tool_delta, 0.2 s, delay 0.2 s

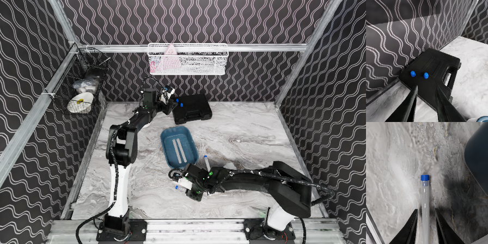R 32 862 280, -34 93 13, 34 -1 94, 32. L -54 743 732, 66 40 64, 70 -2 -71, 34. Camera 886, 0 78 62, 100 0 0

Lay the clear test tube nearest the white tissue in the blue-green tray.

R497500507500499500501 L500500500500500500501
